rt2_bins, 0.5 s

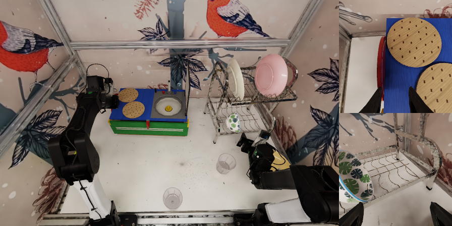R 350 -365 111, 91 -33 -24, -36 -93 -7, 90. L 525 360 207, 65 -3 -76, -6 -100 -1, 37. Camera -48 61 797, 64 0 -77, -1 -100 -1

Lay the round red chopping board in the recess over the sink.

0 128 128 128 128 128 128 0 129 140 127 128 127 130 149
